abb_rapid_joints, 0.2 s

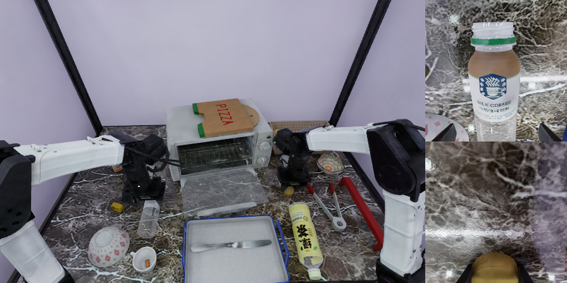R joints 27 116 79 -52 2 24, 337 -251 14, 3 -2 -100, -1 -100 2, 38. L joints -35 98 70 -61 0 -34, 250 226 71, 1 -1 -100, 0 -100 1, 75. Camera -159 22 684, 75 0 -66, -2 -100 -2
T_ROB_R: MoveAbsJ [26.6,115.6,78.7,-52.1,2.3,24.4], vmax, fine, tool0;
T_ROB_R: g_MoveTo 37.9;
T_ROB_L: MoveAbsJ [-34.9,97.6,70.0,-61.2,-0.3,-34.1], vmax, fine, tool0;
T_ROB_L: g_MoveTo 75.2;

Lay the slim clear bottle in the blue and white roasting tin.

T_ROB_R: MoveAbsJ [26.6,115.6,78.5,-52.3,2.1,24.5], vmax, fine, tool0;
T_ROB_R: g_MoveTo 0.0;
T_ROB_L: MoveAbsJ [-35.0,100.0,66.8,-55.5,-0.6,-34.2], vmax, fine, tool0;
T_ROB_L: g_MoveTo 75.8;
